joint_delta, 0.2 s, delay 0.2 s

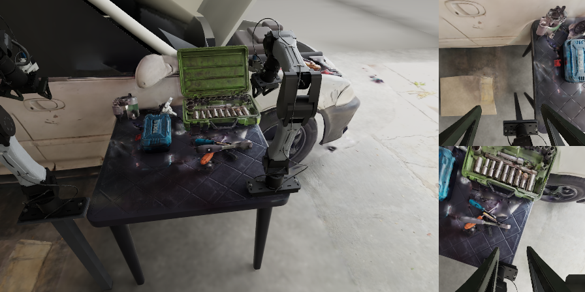R joints -4 75 86 -82 -9 -22, 262 -383 265, 34 14 -93, 33 -94 -2, 45. L joints 12 78 98 -85 6 12, 273 431 310, 43 -1 -90, -2 -100 0, 92. Camera -593 -101 730, 76 -11 -64, -14 -99 0

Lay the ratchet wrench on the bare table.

R576510450514475358501
